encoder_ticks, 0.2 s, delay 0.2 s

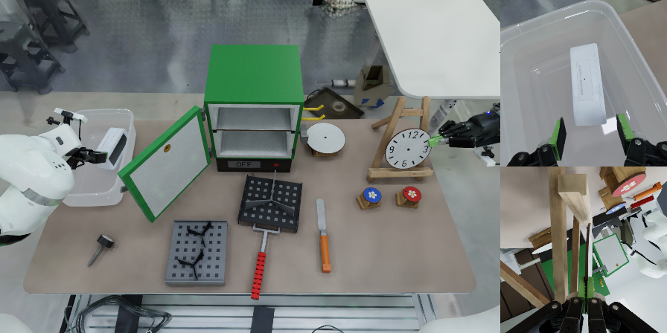R joints -30 36 -1 -82 52 67 73, 566 -504 151, -15 93 -33, -91 0 41, 4. L joints -34 -12 40 -149 -38 175 56, 558 477 102, 61 -12 -79, -22 -98 -2, 65. Camera 1 -1 867, 56 1 -83, 1 -100 -1
1703,2462,2034,1118,2639,2810,2880,4,1661,1907,2502,358,1615,4044,2690,65

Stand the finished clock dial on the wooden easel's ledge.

1704,2477,2036,1125,2642,2815,2870,0,1661,1907,2502,358,1615,4044,2690,65
